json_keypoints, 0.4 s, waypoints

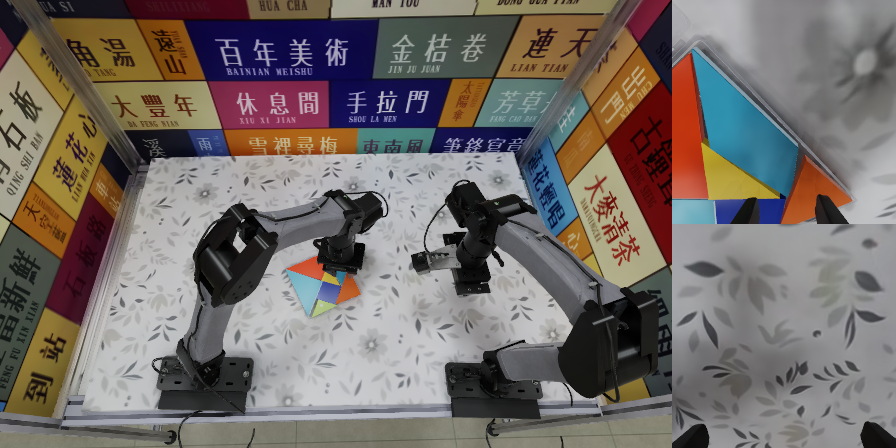R 204 -234 117, -1 0 -100, 100 9 -1, 92. L 236 18 36, -13 -6 -99, -15 -99 8, 34. Camera -141 35 906, 51 0 -86, 2 -100 1
{"right": {"points": [204.3, -233.2, 237.4, 147.9, -238.3, 117.8, 259.1, -228.7, 117.0]}, "left": {"points": [251.0, 24.7, 155.0, 231.7, -8.8, 38.2, 239.8, 44.3, 34.1]}}

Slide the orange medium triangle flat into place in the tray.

{"right": {"points": [204.3, -233.2, 237.3, 147.6, -238.3, 117.8, 258.9, -228.6, 116.8]}, "left": {"points": [248.0, 4.6, 152.0, 245.8, -23.8, 32.4, 242.1, 29.8, 31.8]}}
